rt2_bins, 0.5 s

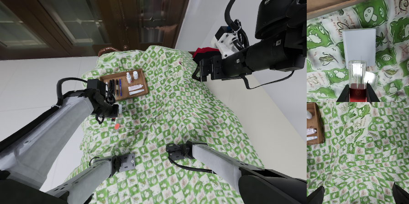R 278 -233 326, 46 1 -89, 0 -100 -1, 92. L 253 188 71, 8 -4 -100, -14 -99 3, 21. Camera 89 17 568, 39 -13 -91, -15 -99 7

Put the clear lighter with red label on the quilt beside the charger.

0 128 128 128 128 128 128 0 126 157 109 132 131 131 212
